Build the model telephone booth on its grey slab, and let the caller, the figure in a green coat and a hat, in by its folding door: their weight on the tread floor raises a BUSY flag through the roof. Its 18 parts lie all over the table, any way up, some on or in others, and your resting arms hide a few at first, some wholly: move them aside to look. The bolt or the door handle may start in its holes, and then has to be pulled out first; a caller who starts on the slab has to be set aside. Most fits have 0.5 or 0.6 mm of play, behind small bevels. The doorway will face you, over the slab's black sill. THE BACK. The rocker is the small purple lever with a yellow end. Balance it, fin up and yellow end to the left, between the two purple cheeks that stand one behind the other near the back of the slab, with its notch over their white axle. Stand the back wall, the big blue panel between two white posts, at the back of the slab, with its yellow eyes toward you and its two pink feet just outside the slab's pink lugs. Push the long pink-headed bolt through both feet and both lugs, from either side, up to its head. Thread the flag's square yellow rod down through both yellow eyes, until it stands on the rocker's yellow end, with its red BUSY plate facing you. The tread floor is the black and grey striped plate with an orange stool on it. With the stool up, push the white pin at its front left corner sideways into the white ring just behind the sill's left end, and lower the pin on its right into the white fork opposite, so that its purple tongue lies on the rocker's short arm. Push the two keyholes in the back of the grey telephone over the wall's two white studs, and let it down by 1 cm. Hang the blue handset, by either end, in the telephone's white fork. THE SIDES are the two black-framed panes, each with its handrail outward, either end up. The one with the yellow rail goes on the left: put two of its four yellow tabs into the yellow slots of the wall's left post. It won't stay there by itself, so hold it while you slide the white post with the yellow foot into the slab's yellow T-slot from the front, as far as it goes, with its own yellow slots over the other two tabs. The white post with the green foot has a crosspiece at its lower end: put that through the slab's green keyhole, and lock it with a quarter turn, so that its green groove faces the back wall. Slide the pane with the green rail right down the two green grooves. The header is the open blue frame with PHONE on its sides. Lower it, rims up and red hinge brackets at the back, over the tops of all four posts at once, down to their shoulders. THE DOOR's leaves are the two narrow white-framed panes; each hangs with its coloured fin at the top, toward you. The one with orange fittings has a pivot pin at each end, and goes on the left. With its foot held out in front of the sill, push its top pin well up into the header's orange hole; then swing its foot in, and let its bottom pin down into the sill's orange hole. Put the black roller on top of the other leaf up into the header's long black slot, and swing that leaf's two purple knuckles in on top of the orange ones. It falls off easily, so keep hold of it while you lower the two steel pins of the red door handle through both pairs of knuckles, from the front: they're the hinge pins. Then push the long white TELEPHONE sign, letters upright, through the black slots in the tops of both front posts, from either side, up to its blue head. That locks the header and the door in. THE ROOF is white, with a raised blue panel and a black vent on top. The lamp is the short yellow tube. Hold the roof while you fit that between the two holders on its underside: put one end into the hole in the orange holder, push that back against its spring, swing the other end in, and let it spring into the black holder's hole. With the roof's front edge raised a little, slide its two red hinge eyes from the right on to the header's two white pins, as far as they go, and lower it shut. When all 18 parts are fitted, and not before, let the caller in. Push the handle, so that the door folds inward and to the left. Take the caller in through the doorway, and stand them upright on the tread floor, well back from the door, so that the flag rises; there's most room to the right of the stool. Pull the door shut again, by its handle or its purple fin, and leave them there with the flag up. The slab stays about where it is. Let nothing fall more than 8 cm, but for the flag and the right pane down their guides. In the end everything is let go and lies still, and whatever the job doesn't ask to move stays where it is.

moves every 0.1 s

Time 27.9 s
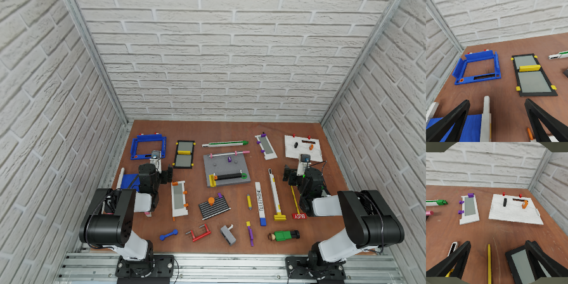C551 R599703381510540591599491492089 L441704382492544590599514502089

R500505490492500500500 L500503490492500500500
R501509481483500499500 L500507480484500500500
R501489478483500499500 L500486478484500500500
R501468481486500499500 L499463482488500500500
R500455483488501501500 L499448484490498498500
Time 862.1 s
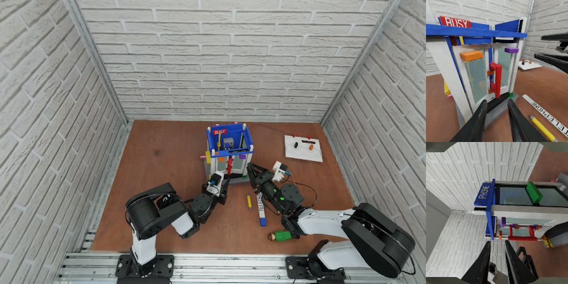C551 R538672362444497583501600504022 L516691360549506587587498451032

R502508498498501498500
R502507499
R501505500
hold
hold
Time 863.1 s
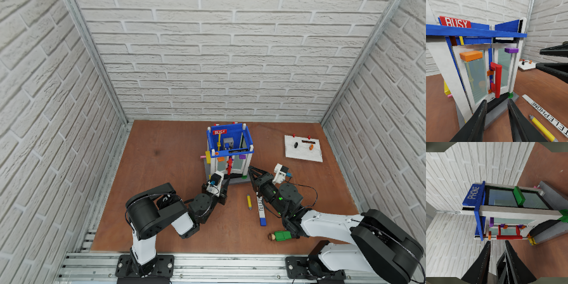C551 R540677361448510585516599498022 L516691360549506587587498451032

R509498504495505472500
R512496504496505469500
R519496505496504467500
R523496505496504466500
R530497506495503466500
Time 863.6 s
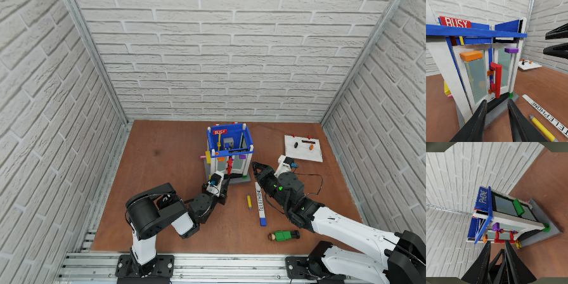C551 R544670362457526587547588497022 L516691360549506587587498451032

R535496507495504467500
R541496507494503467500
R542496504493502467500
R543496502492500468500
R543496499491498469500
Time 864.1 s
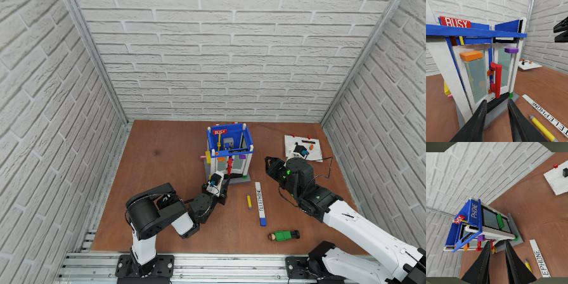C551 R559666365475544586576564490022 L516691360549506587587498451032

R543496495489497471500
R542496492488495473500
R542496488487494475500
R542497485485493476500
R542497481484492478500
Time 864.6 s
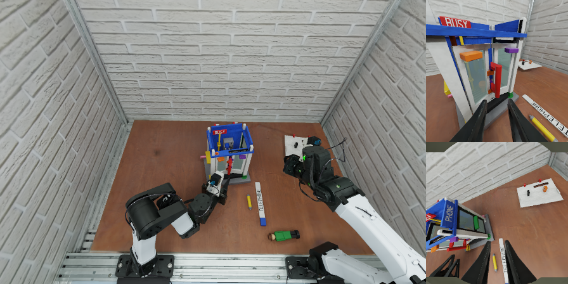C551 R576663364490561579593534485022 L516691360549506587587498451032

R541496478483491479500
R527499481486493485500
R525499478485492487500
R527499475484492488500
R525497480487494491500
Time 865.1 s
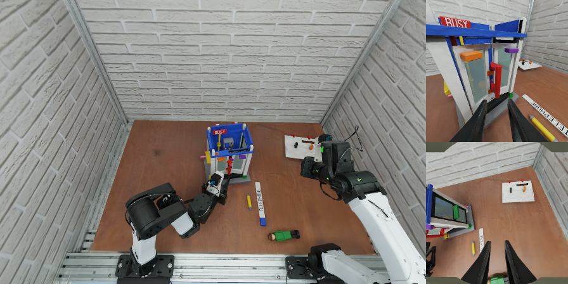C551 R590661357500574568598512487022 L516691360549506587587498451032

R525495478487494492500
R522495477487493493500
R521493480488495495500
R516492482490496497500
R512494484491496498500
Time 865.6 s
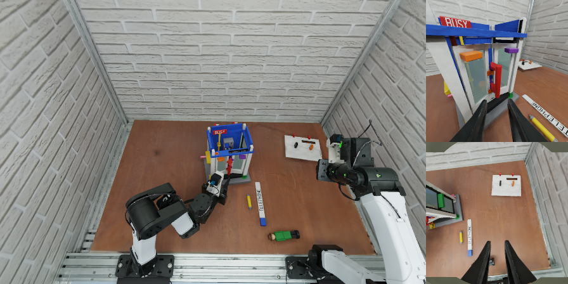C551 R600657350505581558600501490022 L516691360549506587587498451032

R511495486493497499500
R508495489494498500500
R510490493498501501500
R512485498500504501500
R510487500501504502500
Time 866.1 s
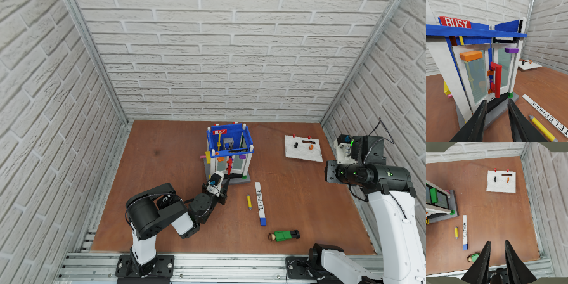C551 R605654347508583555599498489022 L516691360549506587587498451032

R505491501501502502500
R501497500
R499498500
R499497501
R500497501
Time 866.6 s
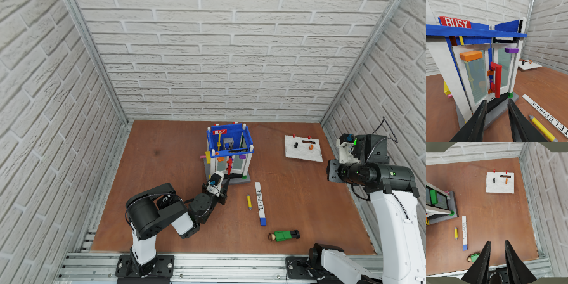C551 R605653347508583555599498489022 L516691360549506587587498451032

R500497501
R500498501
hold
hold
hold
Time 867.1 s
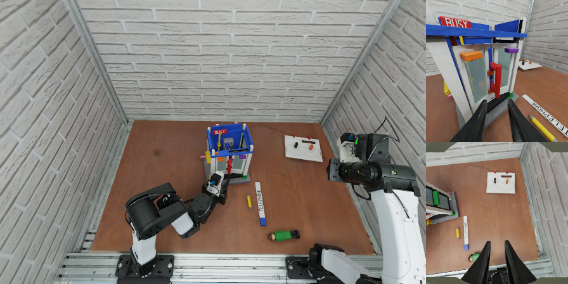C551 R605653347506583555599500489022 L516691360549506587587498451032

hold
R492509504497502504521 L494510497495497506500
R483517508493502507521 L489519494490494512500
R475527510489501508511 L484517491488492516500
R469533509486499508500 L481515490487491518500
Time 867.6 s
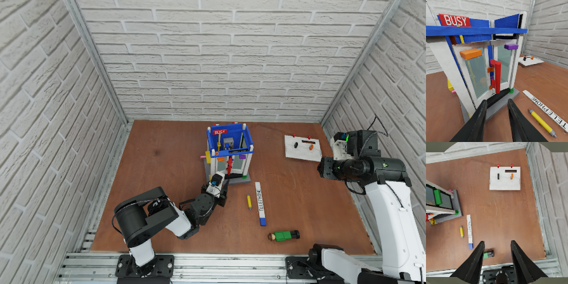C551 R601657350502587550599504489042 L515691358546514588588501453032

R468535507486499507500 L478516489486490519500
R467537503485499506500 L473510491485490520500
R466539501485499505500 L471503492484490520500
R466539500485499504500 L469492494484489519500
R477529499489500503500 L476498496487491515500
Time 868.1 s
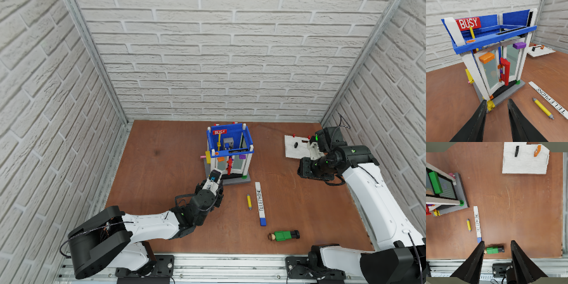C551 R588670353494594532599509492042 L508684354536530588591509460032

R478527499491500502500 L473500498486492515500
R476527499491499501500 L468499500484492515500
R469533498490497500500 L465485502485492512500
R475530499490498500500 L471480503488493508500
R479528497491499499500 L470485503487494507500
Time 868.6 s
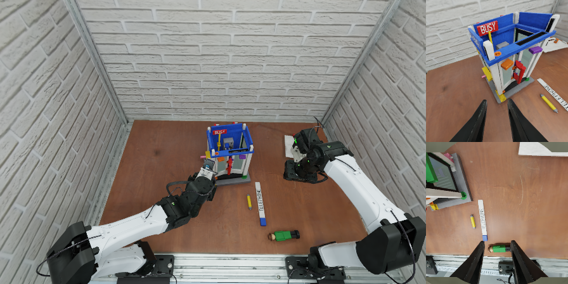C551 R578679353491597521599510494042 L498675355525544586593513466032

R480526497493499499500 L466492503485494508500
R477528495492498498500 L461487504485493507500
R481525494493498498500 L469486502488494504500
R484524494493499498500 L468487500488495504500
R485523493494499498500 L464492499486494504500
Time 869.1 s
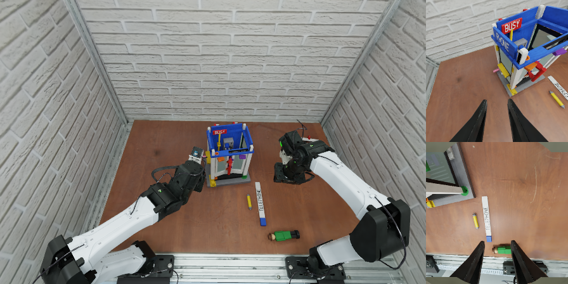C551 R571686353492599514599509496042 L486669357515556581595514473032

R483525492494499497500 L457491500485493504500
R486523492494499497500 L466491499488495503500
R487523492494499497500 L466492494488496503500
R487524492494500497500 L464494491486496502500
R484527490494499496500 L458493491485494502500
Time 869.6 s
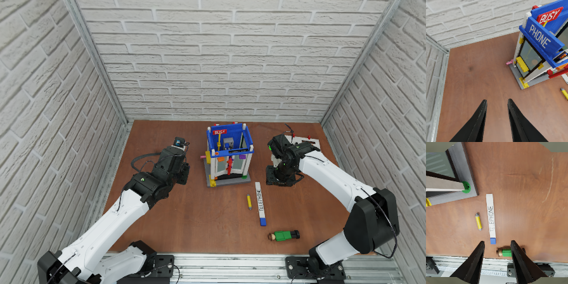C551 R564692353492599509600508497042 L470665358505567574598512483032

R483529489494498496500 L457491487485493500500
R483528490494498496500 L459493482485494499500
R485526492495499496500 L461495479484494498500
R487529492496499497500 L462493476485493497500
R488531492497498497500 L464492475486493496500
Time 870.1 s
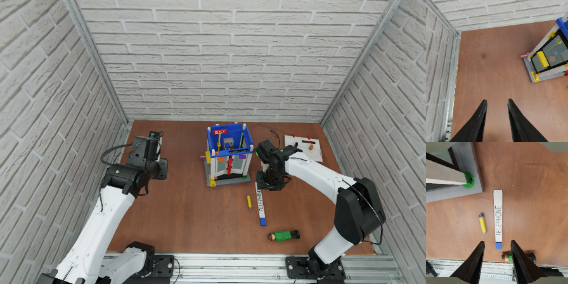C551 R557701352494600504600506499042 L452660354498577564600507496032

R491531492497498497500 L468493476487493495500
R496529490496498496500 L474493477489494495500
R501526488496498496500 L480492480491495495500
R505523486495499495500 L484493484493496496500
R506519486495499496500 L488495488495497497500
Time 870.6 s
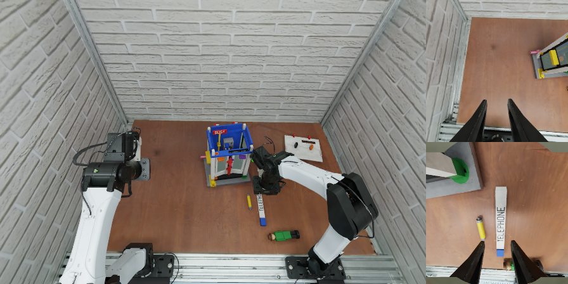C551 R555708350496600501600504500042 L441656348495582557600501507032

R504515488496499496500 L490496492496497498500
R504511489497498496500 L492496495497498498500
R503509490497498497500 L491494498499497499500
R504509489497498497500 L491494500499497499500
R504509489497499496500 L491495500499497500500
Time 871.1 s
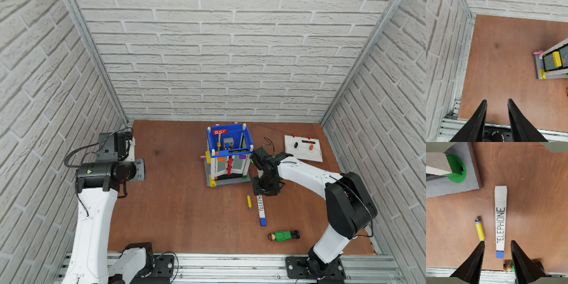C551 R556710350496600500600504500042 L438655346493583556599500512032

R504509489497499496500 L491494501500497500500
R503506491497499497500 L492495501
R504504495498499497500 L494497501
R504502497 L497497501
R503501498 L499498501
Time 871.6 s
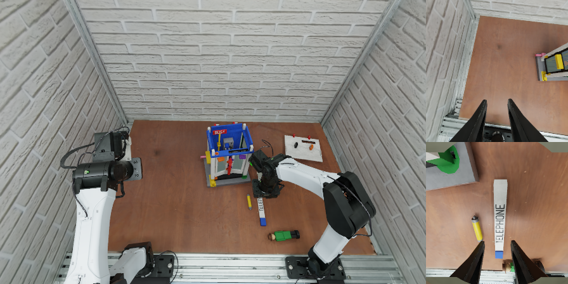C551 R556712348498600498600502501042 L436654346492582557599500514032

R503501497 L499498501
R502500498 L499498501
L499498501
hold
hold
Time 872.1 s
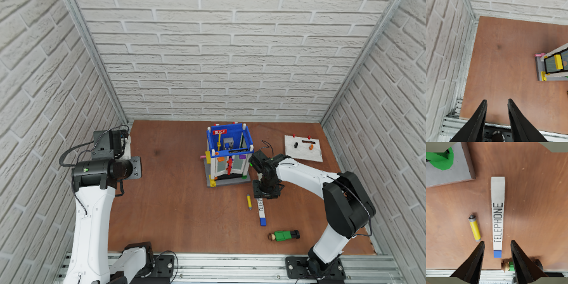C551 R557712347500600497600500502042 L436653347492582556599500514032

hold
hold
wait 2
R499508499
R499515498501500501500
R499515498
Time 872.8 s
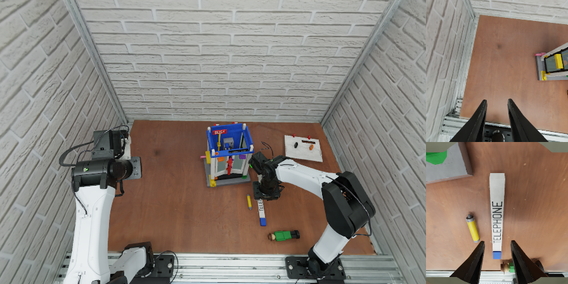C551 R557714346500600496600500502042 L436653346492583556599500514032

R498516501
R496514505503501502500
R496513504503501502500
R497512503503501502500
R497511504503501502500
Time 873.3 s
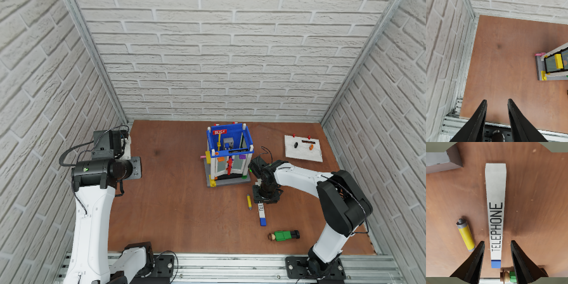C551 R558719345500600496600500502042 L436653346492583556599500514032

R497509505502501502500
R497510505
R497510505
R497509504
R498506503
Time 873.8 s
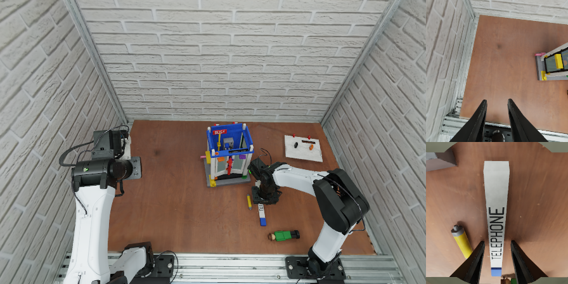C551 R557722345500600497600500502042 L436653346492583556599500514032

R498504503
R498504503
R498504503
R498504503
R498504503
R498504503502501502467
R498504503502501502467
R496502503502501503482
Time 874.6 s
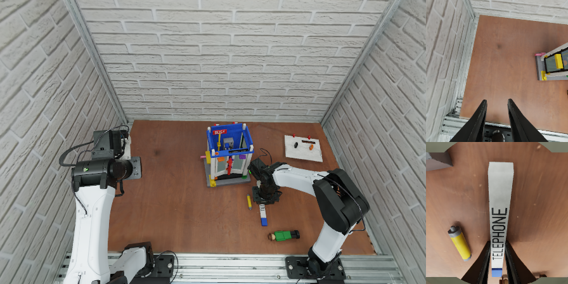C551 R558722345502600497600498502021 L436653346492583556599500514032

R495502503501501504489
R495502503501501504489
R495502503501501504489
R495502503501501503490
R495502503502501503490
R496502503501501503490
R497502502501501503490
R496502502501501503490
R496502502501501503490
R496502502501501503490
R496502502501501503490
R498495498500501502490 L501496503504492500510
R499488495498501502490 L502491507508485500510
R499482496499501502490 L512485509515481498505
